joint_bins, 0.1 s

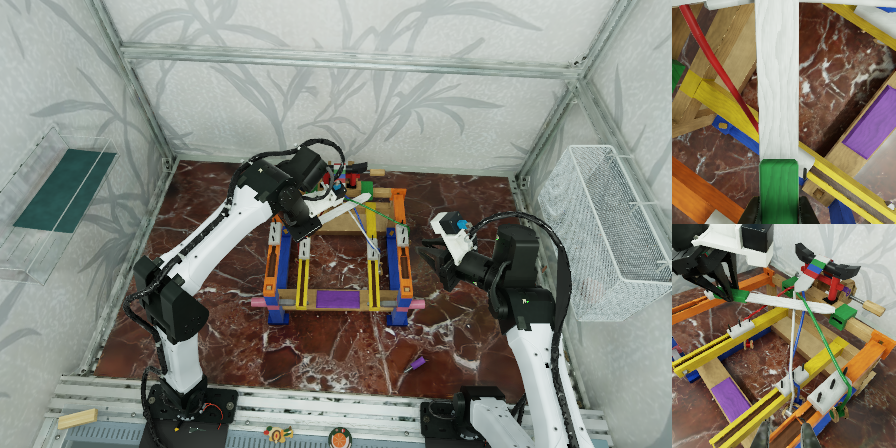R joints 3 52 55 -34 -43 -23, 265 -177 297, 59 72 -37, 77 -64 0, 16. L joints -35 106 115 -78 -3 20, 343 70 234, 31 -15 -94, -79 -59 -16, 20. Camera -155 -23 967, 57 3 -82, 6 -100 0

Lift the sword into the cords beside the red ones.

128 128 128 128 128 128 43 128 128 128 128 128 128 0
